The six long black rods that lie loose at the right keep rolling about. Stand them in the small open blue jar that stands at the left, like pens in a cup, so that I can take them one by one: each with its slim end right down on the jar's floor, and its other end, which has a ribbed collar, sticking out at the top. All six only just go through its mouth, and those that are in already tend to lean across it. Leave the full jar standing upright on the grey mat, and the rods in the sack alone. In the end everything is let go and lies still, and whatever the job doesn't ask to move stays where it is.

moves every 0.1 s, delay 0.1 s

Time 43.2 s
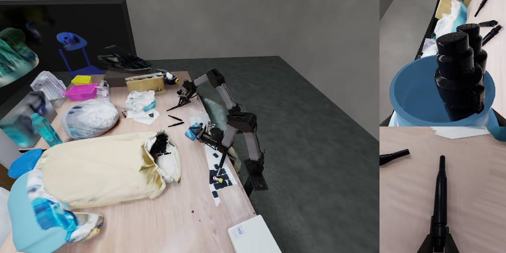C543 R478732568435561455444502583014 L506710465421505561530590532083

R518426478511494499490
R526433469511493497490
R535433460512492495490
R528444467509494497490
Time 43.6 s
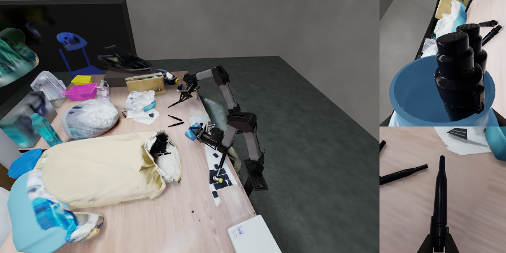C543 R484714560441569459440495580014 L506710465421505561530590532083

R530445465510494498490
R535449463510494496490
R543447454511493495490
R544439449513493496490
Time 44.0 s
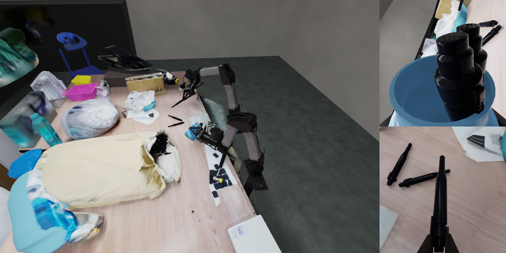C543 R490704551446575462435492576014 L506710465421505561530590532083

R534452463509495498490
R532461469507496498490
R531470472506497496490
R534468467507497496490
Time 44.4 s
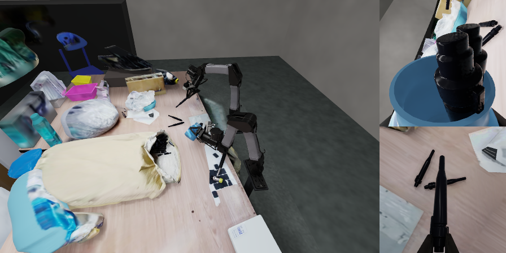C543 R498693540451580466430487570014 L506710465421505561530590532083

R528467471506497499490
R530465471506498500490
R532468471506499499490
R535467465507498497490
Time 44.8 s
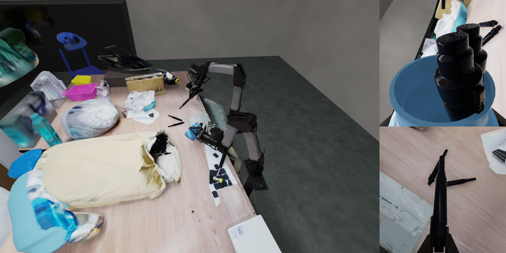C543 R504688532455584470426484566014 L506710465421505561530590532083

R529470472505499499490
R530470473505500499490
R531470473506500499490
R534466466508499499490
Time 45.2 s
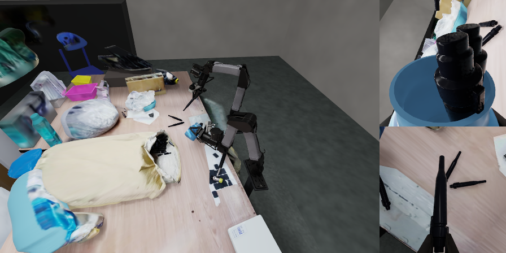C543 R510684523460588473423484562014 L506710465421505561530590532083

R529468475506500500490
R529467477507501501490
R529467476508501501490
R533464469509500501490
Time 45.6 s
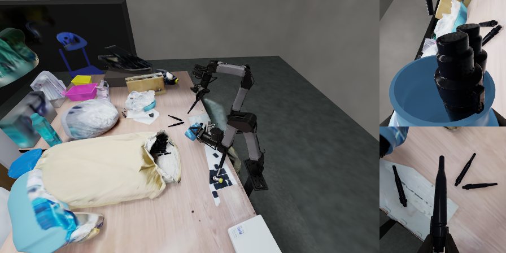C543 R516680513466591477419485557014 L506710465421505561530590532083

R528466478506501503490
R528469481507502502490
R529473479508502501490
R529474474509500501490
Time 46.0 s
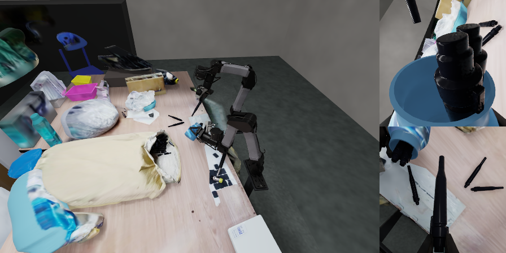C543 R522676503471594482416483551014 L506710465421505561530590532083

R527475480508501502490
R522483490506504503490
R517489496504506503490
R515493498502505504490
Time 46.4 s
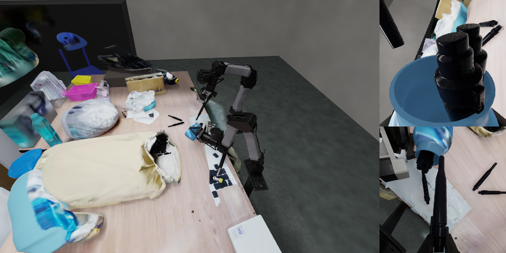C543 R527675493474596489413482546014 L506710465421505561530590532083

R514495499501504504490
R513495499500503504490
R511491499500503506490
R509490498499503507490
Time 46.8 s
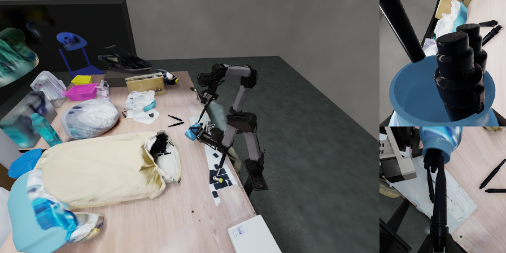C543 R530678491478597492413484546014 L506710465421505561530590532083

R508490498499503507490
R506490497498502508490
R504488499498502508490
R503486500498502508490
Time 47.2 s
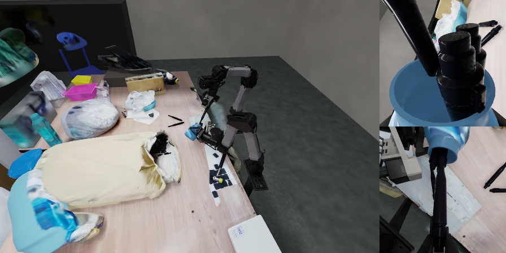C543 R531680490479598493413484546014 L506710465421505561530590532083

R503484502498502508490
R504484502498502508490
R503484502497502508490
R503484502497502508490
